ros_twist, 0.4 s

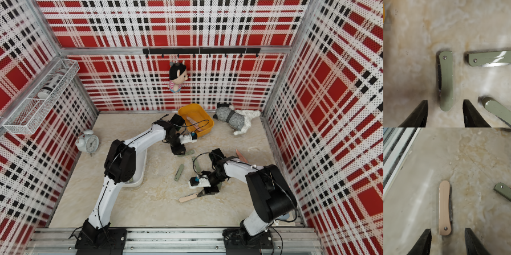R 193 -102 55, -20 66 -73, 95 30 1, 42. L 420 -17 53, 8 -32 -94, -96 -26 1, 42. Camera -120 -73 902, 64 0 -77, 0 -100 0

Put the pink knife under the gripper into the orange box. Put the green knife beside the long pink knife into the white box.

right_twist: {linear: {x: 0.000, y: 0.000, z: -0.001}, angular: {x: 0.01, y: 0.01, z: 0.01}}
right_gripper: {position: 0.042}
left_twist: {linear: {x: 0.003, y: -0.005, z: 0.001}, angular: {x: -0.02, y: -0.02, z: -0.01}}
left_gripper: {position: 0.043}
